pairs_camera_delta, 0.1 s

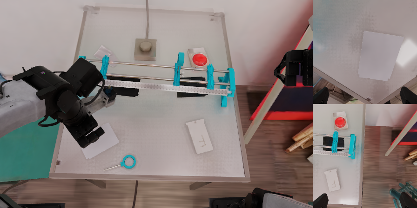R 311 -69 488, -7 -5 100, 100 -1 7, 95. L -201 63 637, -3 37 93, 64 72 -27, 95. Camera 701, 5 -43 -90

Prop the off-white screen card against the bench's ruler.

R: position x=+0 y=+0 z=+0 | L: position x=+11 y=+12 z=+14 rotation rx=-3.0 ry=+0.4 rz=+4.2
